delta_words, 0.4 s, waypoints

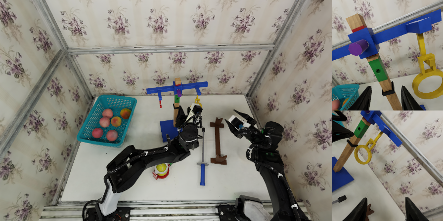R 291 627 463, -50 9 86, 61 -67 42, 53. L 81 639 520, -11 -8 99, 93 33 13, 43. Camera 923, -1 78 63, 100 1 0

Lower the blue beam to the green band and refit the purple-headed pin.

R left 30 up 31 away 53 tipaway 23 ccw 22 tipright 16 open 1 L left 20 up 40 away 8 tipaway 4 tipright 2 close 1
